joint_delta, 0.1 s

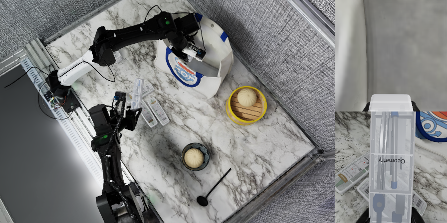R joints 74 86 51 -16 42 16, 209 9 135, 78 25 -58, 50 -80 34, 36. L joints -18 150 150 -68 14 49, 538 84 86, 26 -34 -90, -93 -36 -13, 36. Camera 146 -298 1167, 15 21 -97, 81 -59 0

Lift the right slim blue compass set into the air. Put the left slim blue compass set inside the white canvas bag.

R500499502502503502494 L497505503503485515493
